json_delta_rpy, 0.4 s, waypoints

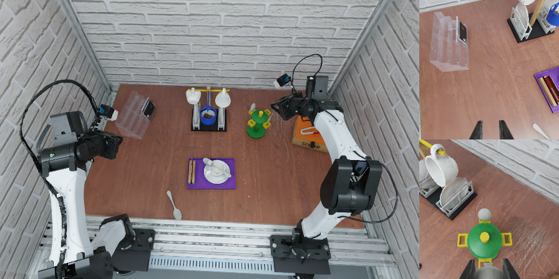R 461 -226 239, 61 48 -63, 63 -78 2, 27. L 249 313 292, 69 -20 -70, -28 -96 -1, 16. Camera -150 -5 932, 54 3 -84, 4 -100 -1

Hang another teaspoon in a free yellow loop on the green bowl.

{"right": {"position": {"x": -2.6, "y": 2.4, "z": -13.1}, "rotation": {"roll": 0.8, "pitch": 1.9, "yaw": 0.8}, "grip": 0.18}, "left": {"position": {"x": -0.9, "y": -0.3, "z": -0.8}, "rotation": {"roll": -0.3, "pitch": 0.8, "yaw": 0.0}, "grip": 0.18}}
